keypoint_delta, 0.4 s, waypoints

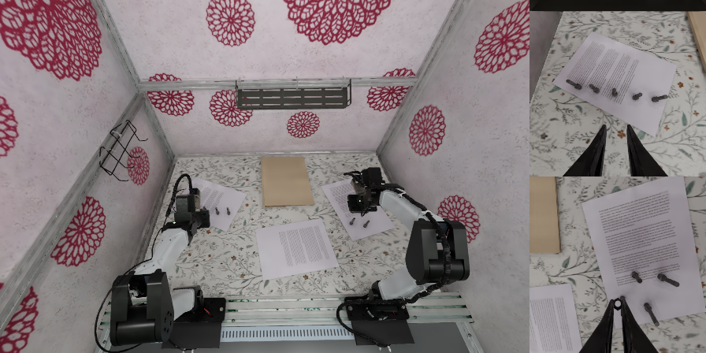R 355 791 480, -6 93 35, 100 5 3, 12. L -267 780 442, -4 76 65, 100 -1 7, 28. Camera 880, -1 77 63, 100 1 0

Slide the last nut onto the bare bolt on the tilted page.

R503507496515503493492501492 L500500500496500500505500500
